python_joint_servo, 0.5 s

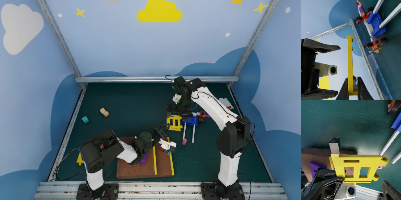R joints 29 112 110 -84 -15 26, 320 -87 186, -5 25 -97, 4 -97 -25, 91. L joints -54 105 32 70 -9 108, 292 -48 147, 71 -70 -5, 19 26 -95, 12. Camera -126 36 892, 63 1 -78, 0 -100 -1
right.servo_j([0.509, 1.953, 1.928, -1.462, -0.253, 0.454])
right.gripper.move(0.091)
left.servo_j([-0.948, 1.830, 0.560, 1.224, -0.161, 1.891])
left.gripper.move(0.012)

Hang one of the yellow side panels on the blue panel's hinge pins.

right.servo_j([0.493, 1.969, 1.970, -1.516, -0.259, 0.439])
right.gripper.move(0.092)
left.servo_j([-0.948, 1.830, 0.560, 1.226, -0.161, 1.891])
left.gripper.move(0.000)
